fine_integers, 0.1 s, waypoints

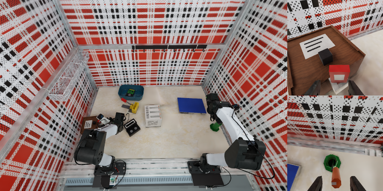R 252 -446 201, 13 -72 -68, -99 -16 -1, 38. L 278 402 92, 35 86 -37, 92 -39 -3, 38. Camera -138 87 896, 65 -1 -76, -1 -100 0
25221,-44626,20053,18951,-16153,8403,3833,27794,40229,9189,-18263,-11812,-12135,3797

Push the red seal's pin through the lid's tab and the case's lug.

25215,-44624,20036,19049,-16121,8415,3878,26083,38540,11775,-17951,-11868,-12773,3756
